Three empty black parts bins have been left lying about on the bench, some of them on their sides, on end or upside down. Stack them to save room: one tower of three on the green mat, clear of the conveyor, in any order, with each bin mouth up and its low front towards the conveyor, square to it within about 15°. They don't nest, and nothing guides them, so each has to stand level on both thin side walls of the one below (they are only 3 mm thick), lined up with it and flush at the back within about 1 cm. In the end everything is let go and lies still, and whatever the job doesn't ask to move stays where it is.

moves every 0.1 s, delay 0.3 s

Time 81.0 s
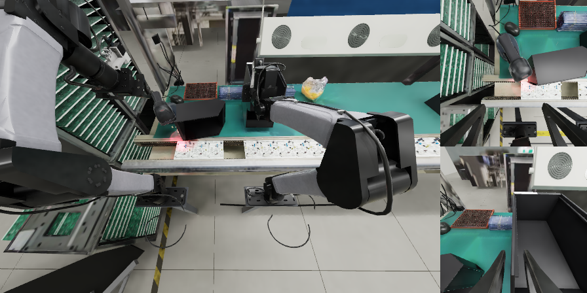C559 R534588382500535594600498501031 L426569344502588547600498500092

R501494487
R502490482
R501485479
R500484474
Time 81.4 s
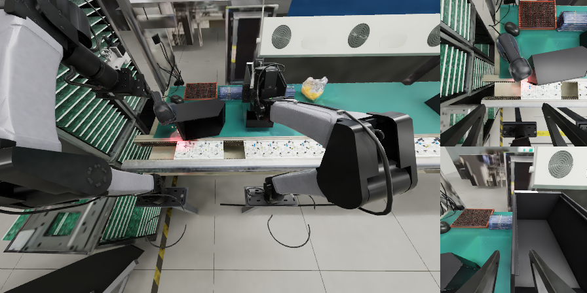C559 R534589381500536593600498501049 L426569344502588547600498500092

R499485470
R500487468502500499500
R501487467503500497500
R500489469506497492500
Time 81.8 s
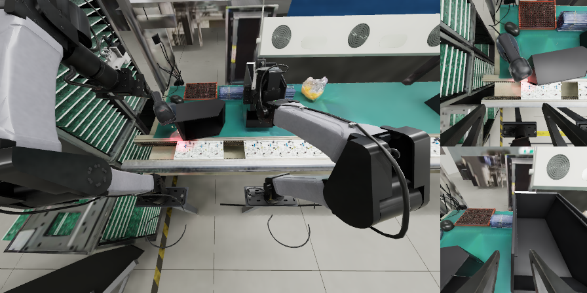C559 R534586375498535594600498502049 L426569344502588547600498500092

R498491470509494488500
R495491472512491484490
R492487475515488482490
R487481479519486482494
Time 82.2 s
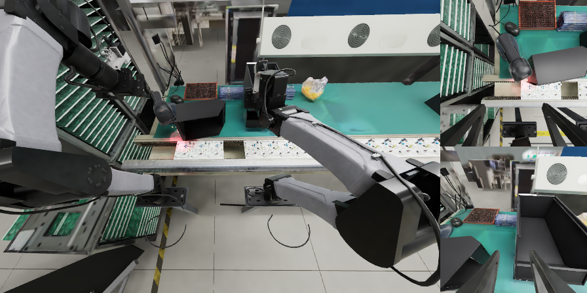C559 R532583366495531595600495507049 L426569344502588547600498500092

R484478481521485483500
R481480484522484483500
R480482487522483483500
R479485490522483482500
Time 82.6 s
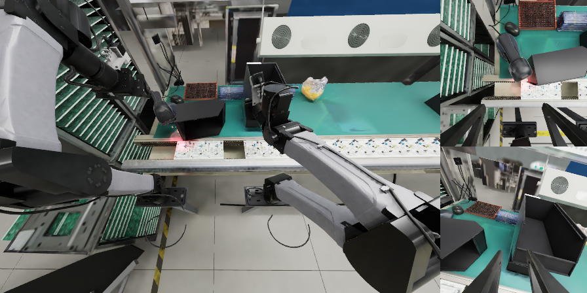C559 R531585358489525596596477517040 L426569344502588547600498500092

R478486492522482482500
R478487493523482482500
R478488494524482483500
R479492495523483483500
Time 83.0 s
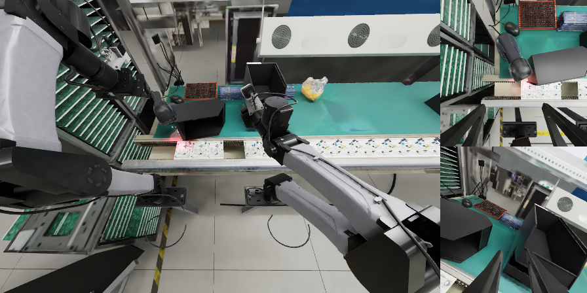C559 R526587354477517596586458528040 L426569344502588547600498500092

R481493496523483483500
R482494496523484482500
R482493494524483482500
R481492492525483483500
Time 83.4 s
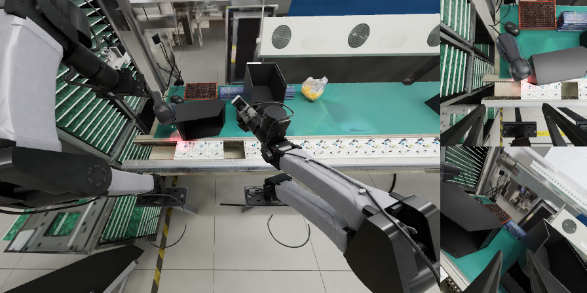C559 R520590352461509592571439536040 L426569344502588547600498500092

R482492491526483483500
R482494491525483483500
R483495490525483483500
R483495491526483483500
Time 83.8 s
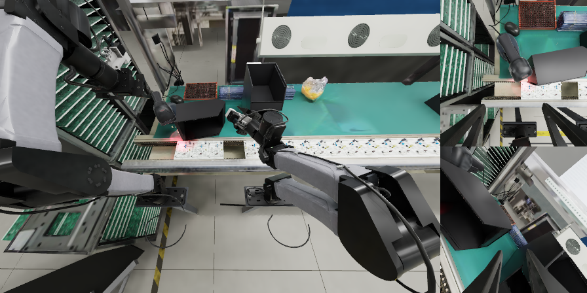C559 R514597352448507585552423538040 L426569344502588547600498500092

R483498490526483483500
R483499493525483484500
R482499494525483484500
R487493496521487489500
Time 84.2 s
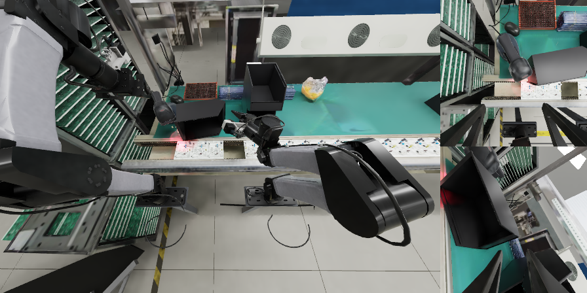C559 R509601350435505576531411533040 L426569344502588547600498500092

R488488501521489491500
R490484507520490493500
R490487511518491494500
R493488509515493495500
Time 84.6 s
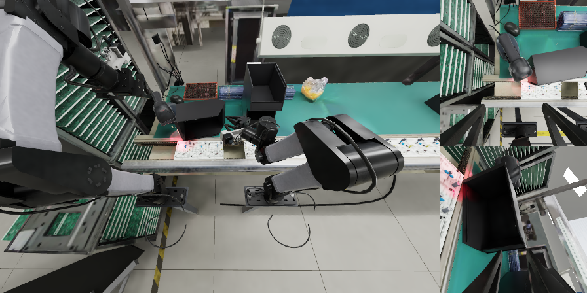C559 R505607349425507565513404525040 L426569344502588547600498500092

R494488507514494496500
R495488508513494497500
R496489510512495497500
R497491511511495497500
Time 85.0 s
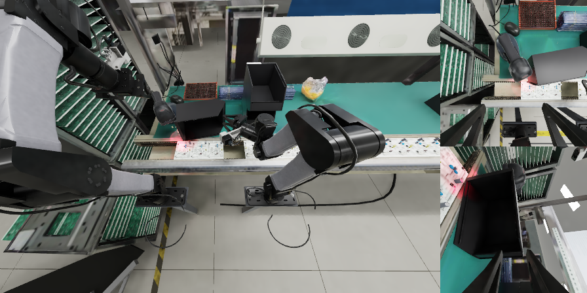C559 R502607351420505559505401515040 L426569344502588547600498500092

R497490509510496498500
R498491507508497499500
R499491505506498500500
R500491504506499500500
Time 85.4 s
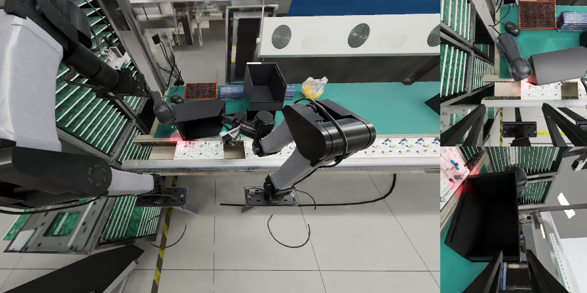C559 R501607353417504555500400508040 L426569344502588547600498500092

R501491505505500500500
R501491505505500500500
R501491505504500501500
R501492504504500501500
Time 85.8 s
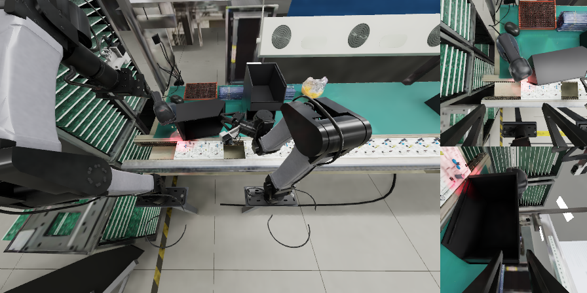C559 R500607353415504553499400506040 L426569344502588547600498500092

R500495502
R500498501
hold
hold
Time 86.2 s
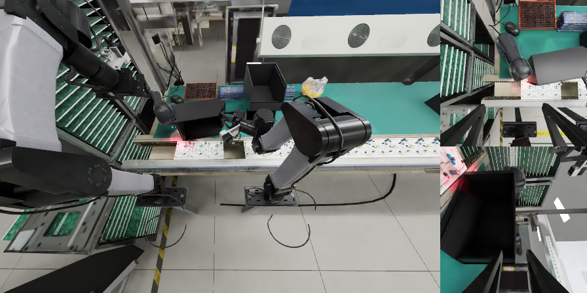C559 R500605354415502553500400502040 L426569344502588547600498500092

hold
hold
R491502507
R482503513
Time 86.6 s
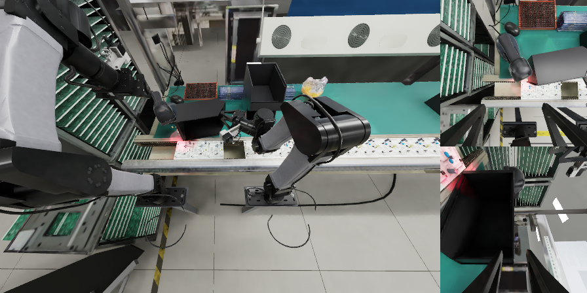C559 R500605354415501553500400501040 L426569344502588547600498500092

R474503519
R469502519
R474501518499503500500
R480501516498504500500
R490504511497505499490
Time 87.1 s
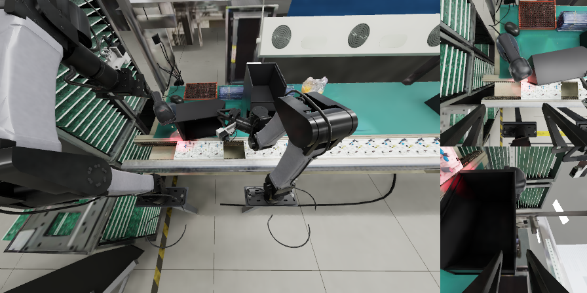C559 R495605358414501551500400501040 L426569344502588547600498500092

R495507507496504499490
R498510504495504499495
R498510503495503499500
R498509502495503499500
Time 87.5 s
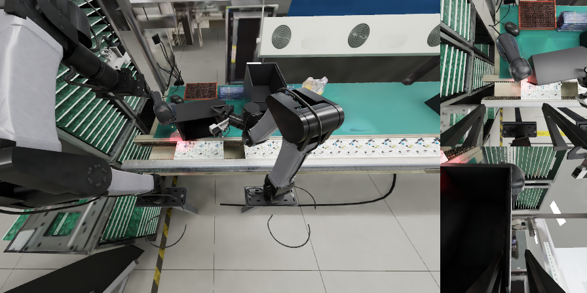C559 R489603362414498551501400498033 L426569344502588547600498500092

R498508501496502499500
R498507501496502499483
R499506501497501499483
R500504500498501499491
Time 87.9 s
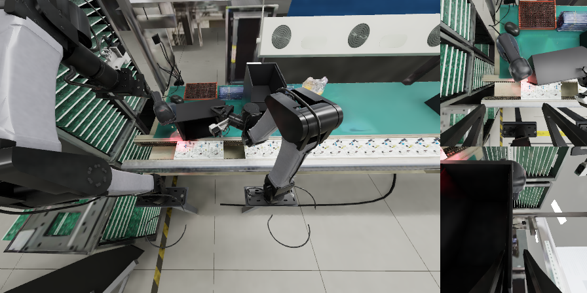C559 R489604362415499552500400499031 L426569344502588547600498500092

R500502500
hold
hold
R500499499500500500486
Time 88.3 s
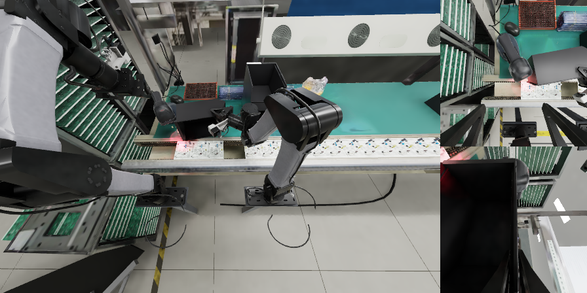C559 R488606363416502554499400502014 L426569344502588547600498500092

R500499499500500500486
hold
R500502499
hold
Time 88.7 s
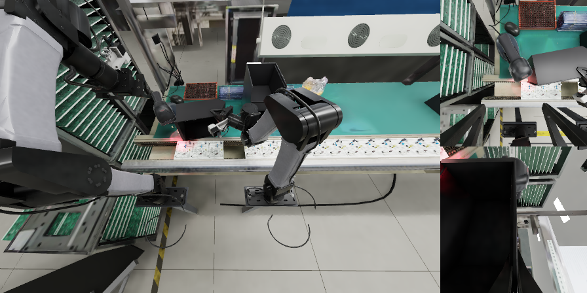C559 R488605363416501554499400501004 L426569344502588547600498500092

R502494499
R504486499
R507472499
R510460499
R513447501502500500497
R516435504504502500497
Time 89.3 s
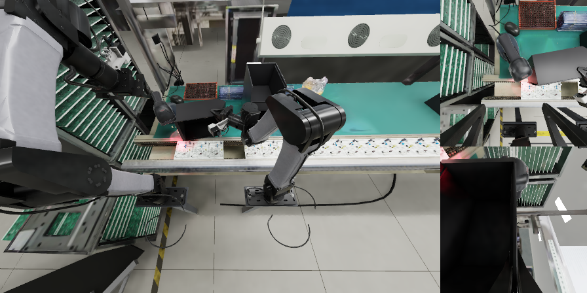C559 R488605363416503554499400504004 L426569344502588547600498500092

R517421507507502502497
R512430506510500503497
R513428508510501503497
R512427511508501503497
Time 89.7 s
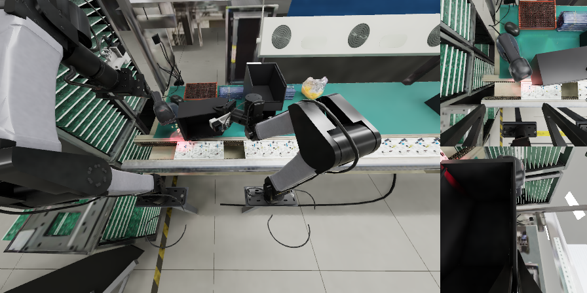C559 R492598363418512556495401514004 L426569344502588547600498500092

R513416515508501504497
R510421511512500505497
R509417512511501508497
R507417512507502509497
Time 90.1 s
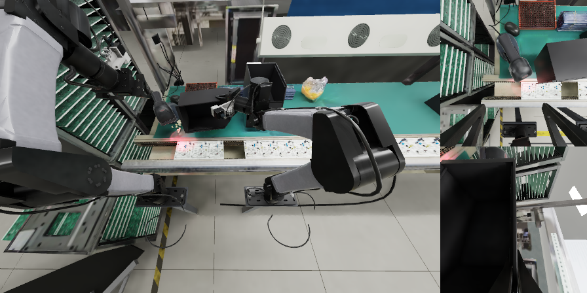C559 R495586367420516558494402519004 L426569344502588547600498500092

R505427509507501509497
R508421512506505512497
R512425515502508514497
R514427517497510517497
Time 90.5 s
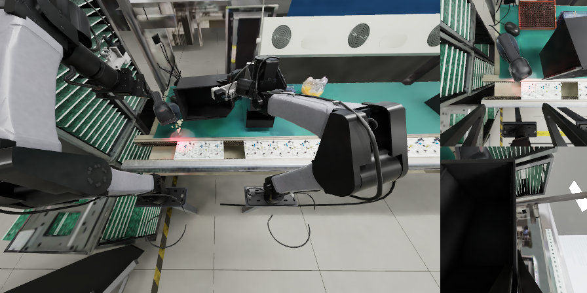C559 R497572372422515560497402520004 L426569344502588547600498500092

R515426517497512519497
R516435516496513519497
R516444515494514519497
R516448515494514519497
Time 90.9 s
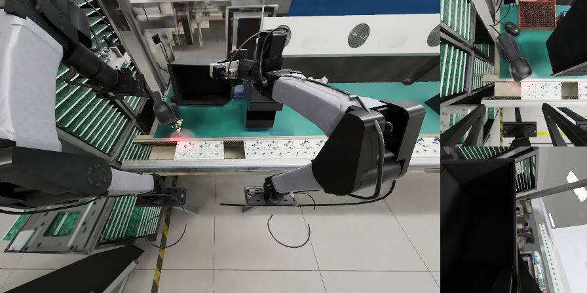C559 R498558376425512565508404527004 L426569344502588547600498500092

R517448513495515520497
R519447511496515520497
R519445509497515520497
R521445507498515520497
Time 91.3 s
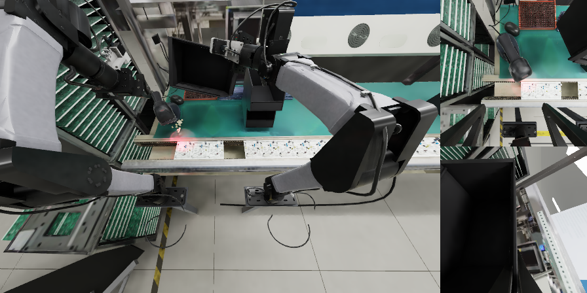C559 R502550380433515573524412540004 L426569344502588547600498500092

R524446505498515520497
R528450504498515519497
R531451503498516519497
R535452503498517519497
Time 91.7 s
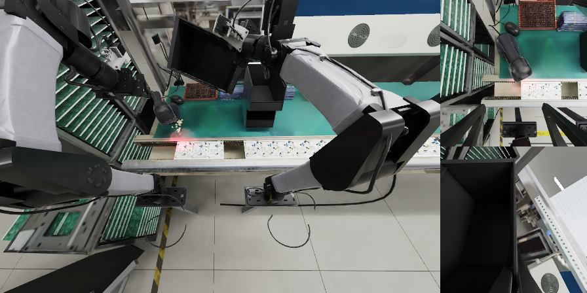C559 R507546382443519580541422548004 L426569344502588547600498500092

R538453503498517519497
R539454503499517519497
R538455502499517518497
R536458502499517518497
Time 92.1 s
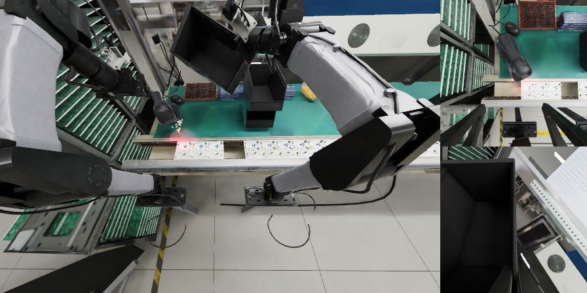C559 R514544383454527585557436552004 L426569344502588547600498500092

R535460502499517518497
R535462502499517518497
R536463502500517517497
R536464502500517517497
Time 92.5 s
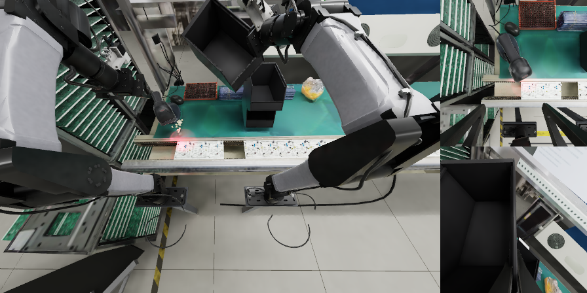C559 R525542382467535587572450548004 L426569344502588547600498500092

R535465502500518517497
R534467502500518517497
R534469502501518516497
R534473502501518516497
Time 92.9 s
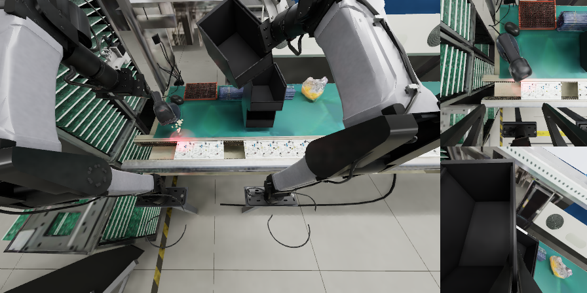C559 R535542381478545587585465540004 L426569344502588547600498500092

R535476503501518516497
R534479505501518515497
R534482506500518514497
R533486508500518513497
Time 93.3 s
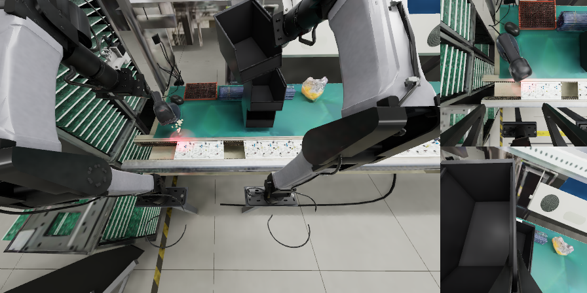C559 R545542380489554583594480526004 L426569344502588547600498500092

R530489508501516512497
R523487508504513509497
R518486508507510507497
R515482510510507505497
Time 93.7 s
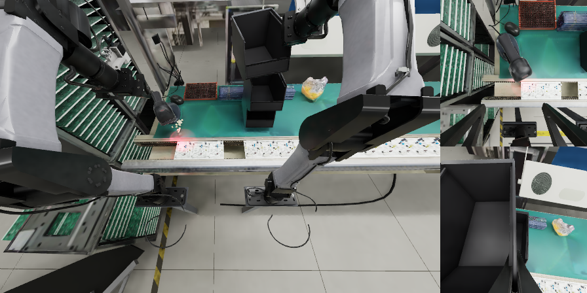C559 R555546380497564577599492510004 L426569344502588547600498500092

R515480512511505504497
R514482513511504504497
R511484513512503503497
R509486514512502503497
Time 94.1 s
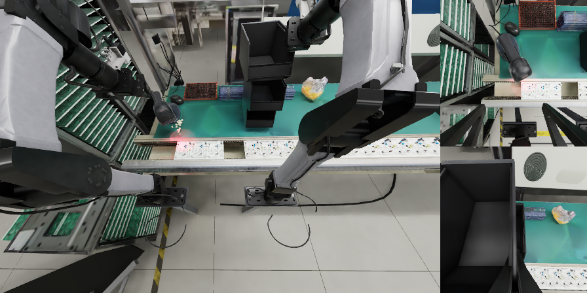C559 R560550379501570572600497501004 L426569344502588547600498500092

R508484514513501502497
R509474515517500501497
R508470514518500501497
R507468512518500501497
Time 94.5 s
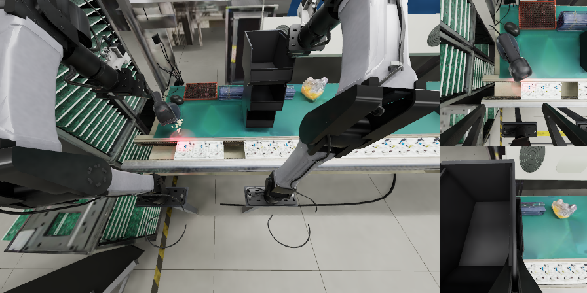C559 R563555378503574568600498498004 L426569344502588547600498500092

R505467510517499500497
R504466509517499500497
R504465509517499500497
R504465509517499500497
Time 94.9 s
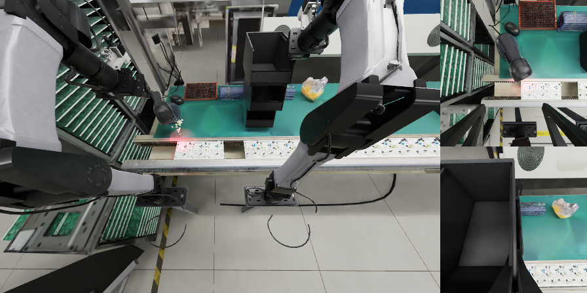C559 R564557380502573568600499497004 L426569344502588547600498500092

R504465509517499500497
R502465510516499499497
R499466511516498499497
R497471512514498499497
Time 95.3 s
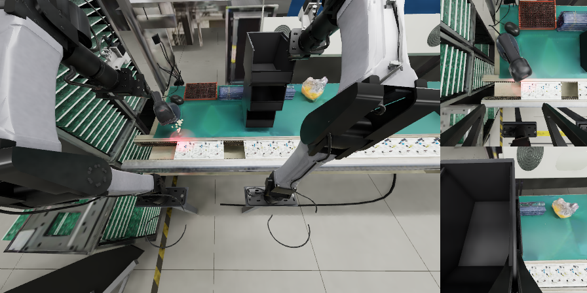C559 R565557379502573568600500496004 L426569344502588547600498500092

R498477512512498499497
R500484511508499499497
R501490509506500499497
R501495506503500499497
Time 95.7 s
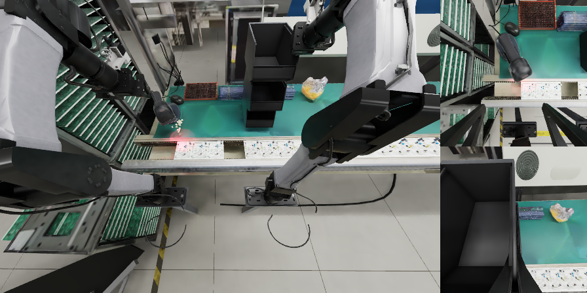C559 R565552379502567574600500497004 L426569344502588547600498500092

R501497504
R501500502
hold
hold
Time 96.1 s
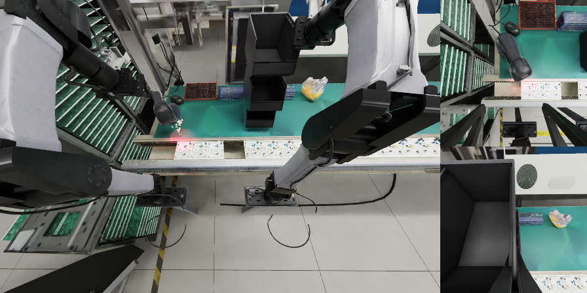C559 R565549381502562578600500498004 L426569344502588547600498500092

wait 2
R504504500498501500497
R508507499496501500497
R511510499494502500497
R513514498492502501497
R511522498490501502497
R508530497489501502497
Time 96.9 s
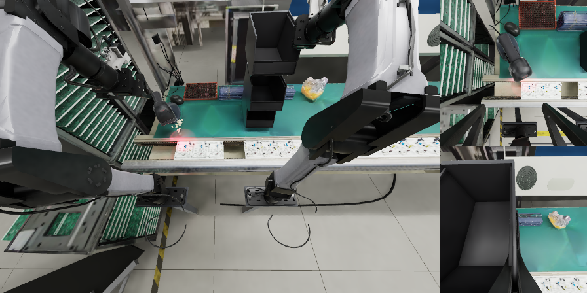C559 R566548382502562579600499498004 L426569344502588547600498500092

R503529497489500502497
R501529498491500502497
R500531498491500503497
R500530498491500503497
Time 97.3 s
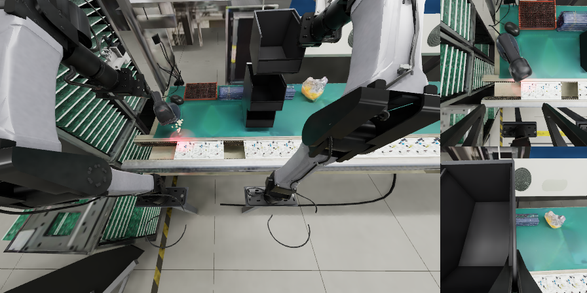C559 R569547382505562579600498496004 L426569344502588547600498500092

R500523498494500502497
R501517498496500501497
R501518497496500501497
R500515496497500501497
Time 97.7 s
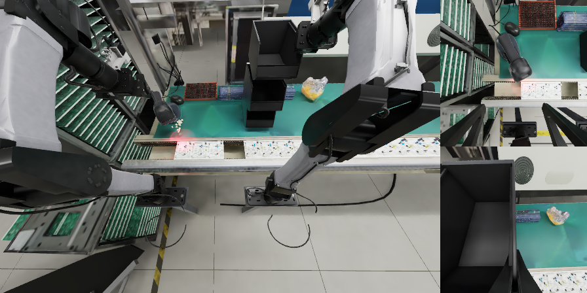C559 R569552382504566575600499496004 L426569344502588547600498500092

R500510496
R500505495
R500501494
R500500494
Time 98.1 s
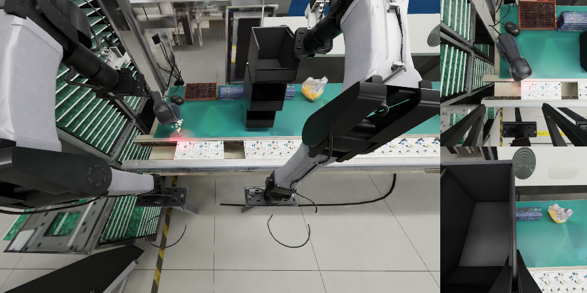C559 R569557382503568573600499496004 L426569344502588547600498500092

R500501494
R500502493
R500502494
R500502496
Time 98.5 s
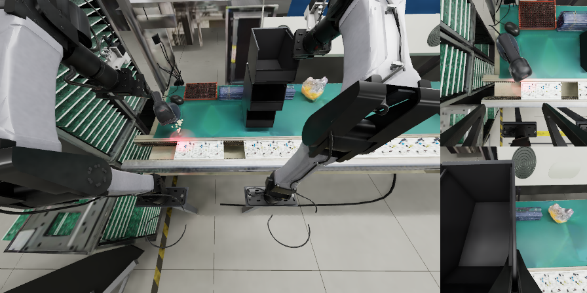C559 R569557382503568573600499496004 L426569344502588547600498500092

R499502499
R499503500
R499503500
R499503500
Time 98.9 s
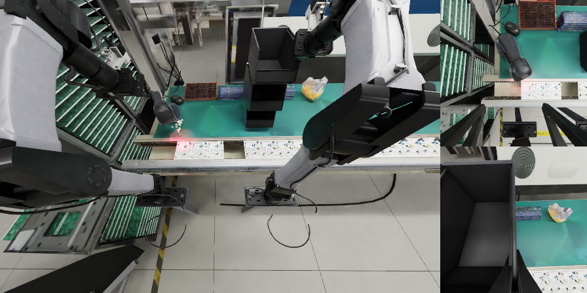C559 R569557381504568574600499496004 L426569344502588547600498500092

R500503500
R500502500
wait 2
R500504500
R500507499
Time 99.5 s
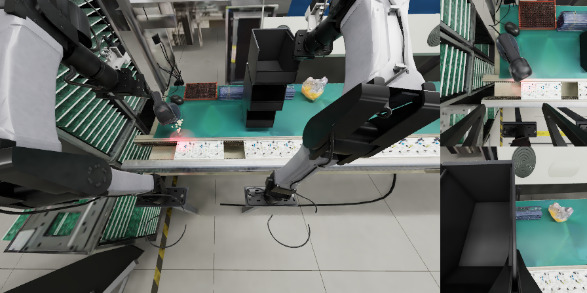C559 R569557381503568573600500496004 L426569344502588547600498500092

R500508499
R500505500
R500504500
R500505500
R500504500
R500504500
